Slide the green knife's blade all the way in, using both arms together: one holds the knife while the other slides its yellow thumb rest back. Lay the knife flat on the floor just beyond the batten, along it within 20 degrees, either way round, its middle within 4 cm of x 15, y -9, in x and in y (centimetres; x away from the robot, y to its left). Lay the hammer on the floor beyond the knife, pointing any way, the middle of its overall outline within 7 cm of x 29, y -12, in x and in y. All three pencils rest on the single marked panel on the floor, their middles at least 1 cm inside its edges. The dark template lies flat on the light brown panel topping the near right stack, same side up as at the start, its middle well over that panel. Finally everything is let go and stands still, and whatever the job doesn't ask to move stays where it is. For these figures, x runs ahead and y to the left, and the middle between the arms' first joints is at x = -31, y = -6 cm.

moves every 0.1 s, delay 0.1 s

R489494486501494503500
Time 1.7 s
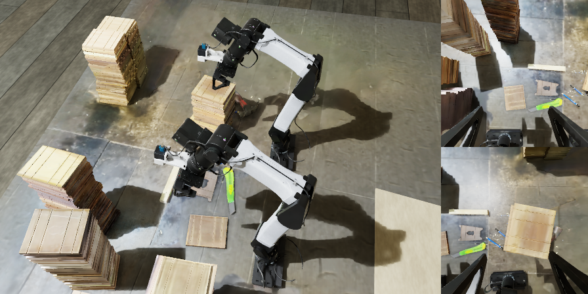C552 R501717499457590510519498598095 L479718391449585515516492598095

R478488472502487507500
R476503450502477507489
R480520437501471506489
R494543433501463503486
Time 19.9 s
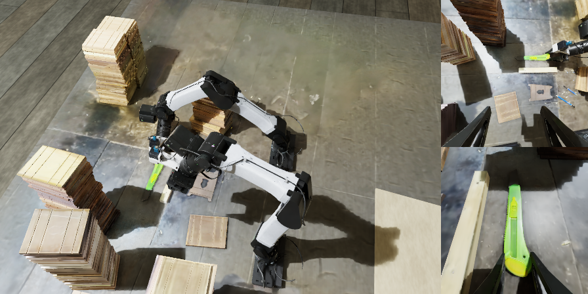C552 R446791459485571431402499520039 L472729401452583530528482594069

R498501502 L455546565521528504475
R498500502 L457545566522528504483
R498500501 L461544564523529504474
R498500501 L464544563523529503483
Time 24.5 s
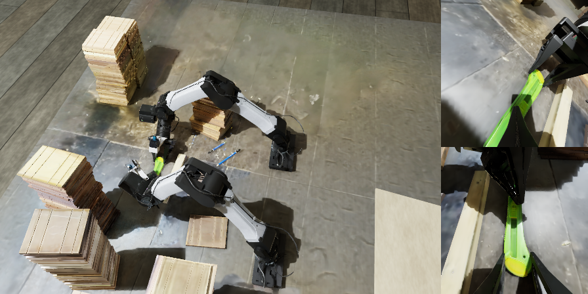C552 R446791459485571431402499519038 L440791444491553585579452539000

L506508496497499495500
L506508496497499495500
L506508496497499495500
L506508496497499495500
L507508501497499495500
L508508507497499495500
L510508515497499495500
L512507524497499496500
L515508531498500497500
L516508535498500497500
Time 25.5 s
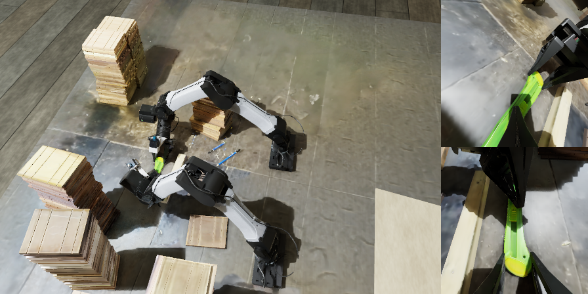C552 R446791459486571431402499519038 L441791446490553584577451541000

L515508532498500497500
L515508531499501496500
L514508526500502496500
L513507523500502496500
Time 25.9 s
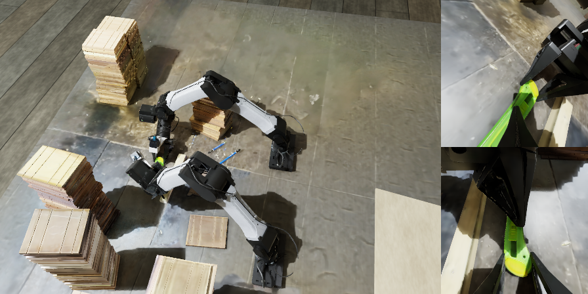C552 R446791459486571431402499519038 L443791453488555582577453543000

L512507519501503496500
L511507517501503496500
L511506514501504496500
L511505513501504496500
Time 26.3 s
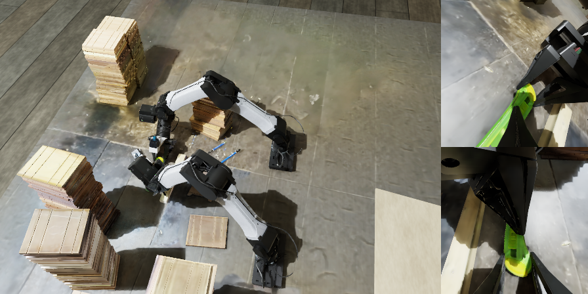C552 R446791459486571431402499519038 L443791456487556582576452545000

L509494514502504497500
L508484515502504498500
L512477514502504498500
L515472512503504499500
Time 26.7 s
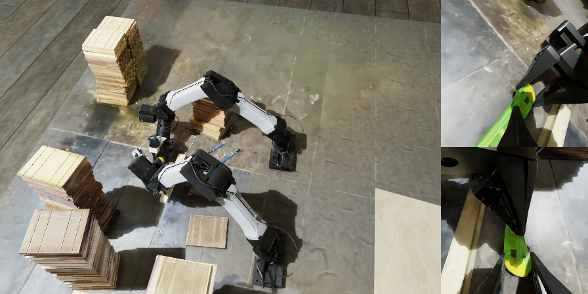C552 R446791459486571431402499519038 L444791456488557581575452545000

L517468510503505499500
L513465509504504501500
L497460506506503505500
L482448505509502510500
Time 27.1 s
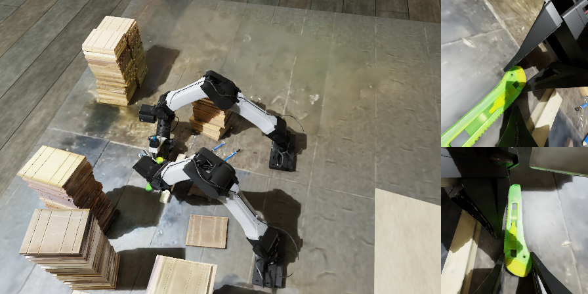C552 R446791459486571431402499519038 L453793454497564577569445548000

L470447501511502513500
L461448498513503516500
L460448502514503517500
L466449510514503518500
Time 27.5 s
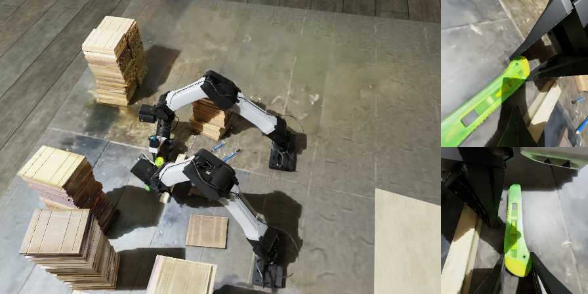C552 R446791459486571431402499519038 L453793449499566575566443550000

L474451518513504517500
L477453521512505517500
L477453521512505517500
L476452521513505517500
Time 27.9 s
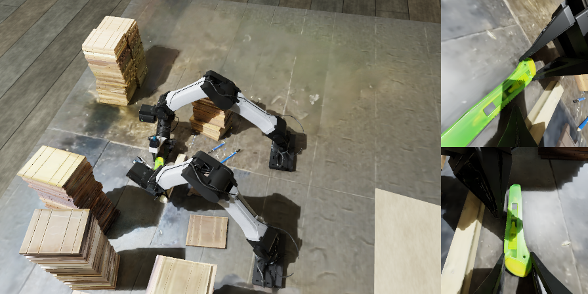C552 R446791459486571431402499519038 L450792447498565576566444550000

L478456520512504516500
L483464515510503514500
L487475510507501511500
L491486506504500507500
